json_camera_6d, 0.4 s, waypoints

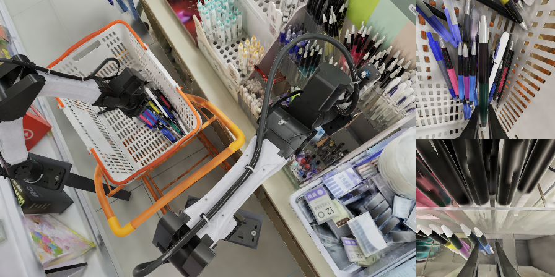R 295 -85 655, 74 -27 62, 52 81 -27, 17. L -227 -120 1102, 32 4 95, 60 -78 -17, 10. Camera 900, -11 -29 -95
{"right": {"position": [0.295, -0.085, 0.655], "rotation": [0.430, -0.516, -0.741, 0.518, 0.813, -0.266], "gripper": 0.017}, "left": {"position": [-0.227, -0.120, 1.102], "rotation": [-0.730, -0.625, 0.278, 0.602, -0.780, -0.172], "gripper": 0.010}}

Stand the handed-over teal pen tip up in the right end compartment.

{"right": {"position": [0.240, -0.076, 0.616], "rotation": [0.375, -0.543, -0.751, 0.594, 0.763, -0.255], "gripper": 0.030}, "left": {"position": [-0.207, -0.118, 1.005], "rotation": [-0.511, -0.854, 0.096, 0.709, -0.482, -0.514], "gripper": 0.003}}
